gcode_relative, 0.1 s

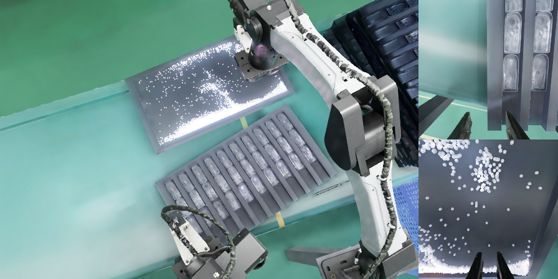R 471 -162 39, 3 0 -100, 10 -99 0, 18. L 134 93 43, 31 12 -94, 26 -97 -4, 40. Camera 143 60 860, 25 -8 -96, -31 -95 0

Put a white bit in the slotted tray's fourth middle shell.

T1 G91 G1 X-0.2 Y-0.1 Z-2.4 A0.0 B-0.2 C0.0 S16.8
T2 G91 G1 X0.0 Y-0.4 Z0.0 A0.0 B0.0 C0.0 S39.8
